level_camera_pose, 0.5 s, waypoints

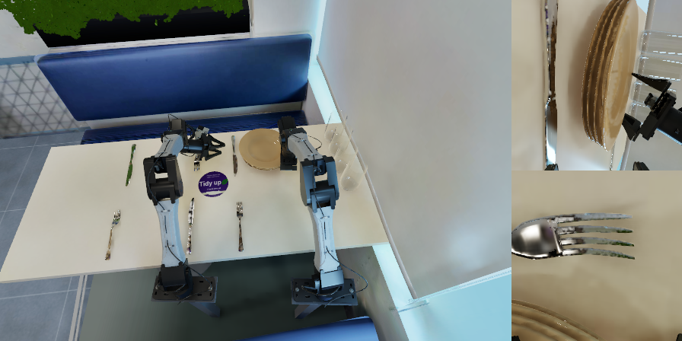R 120 944 685, 5 95 32, -4 32 -95, 92. L -165 896 705, 88 42 23, 40 -91 13, 46. Camera 972, -2 83 55, 100 2 0
R530736421505595532496532405092 L459724426588542523540409513046

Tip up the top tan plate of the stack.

R526743417495598520515521403092 L462725426588542523540409512046
